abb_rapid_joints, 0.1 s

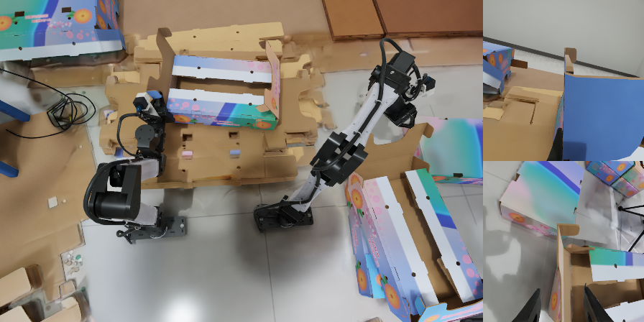R joints -42 106 112 -73 46 21, 223 -592 291, -27 -72 -64, -88 -10 47, 40. L joints -8 86 23 71 -2 -15, 406 179 234, 99 -10 14, -14 -96 26, 3. Camera -151 -29 1017, 36 -6 -93, -8 -100 3
T_ROB_R: MoveAbsJ [-41.9,105.9,111.9,-72.7,45.9,20.7], vmax, fine, tool0;
T_ROB_R: g_MoveTo 39.8;
T_ROB_L: MoveAbsJ [-8.0,86.5,23.3,70.6,-1.8,-14.7], vmax, fine, tool0;
T_ROB_L: g_MoveTo 3.0;

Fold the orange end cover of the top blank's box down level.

T_ROB_R: MoveAbsJ [-42.6,103.9,107.6,-68.2,46.1,18.0], vmax, fine, tool0;
T_ROB_R: g_MoveTo 38.9;
T_ROB_L: MoveAbsJ [-8.1,85.9,23.4,69.8,-2.6,-14.5], vmax, fine, tool0;
T_ROB_L: g_MoveTo 0.0;
